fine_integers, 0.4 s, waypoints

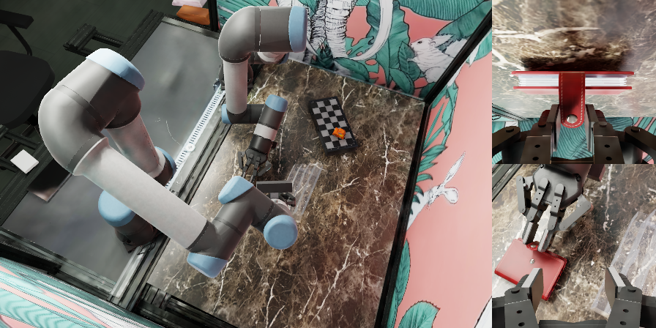R 379 -138 183, -31 56 -77, 88 48 0, 49. L 273 -67 58, 3 -86 -51, 100 3 0, 20. Camera 488 -523 1135, -20 42 -89, 90 44 0
37945,-13797,18258,-12790,-21486,-4601,4941,27288,-6733,5751,15687,16118,-8849,2014

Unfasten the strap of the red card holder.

37996,-13799,18236,-12831,-21456,-4656,4922,27141,-5582,5618,15084,15489,-9525,459
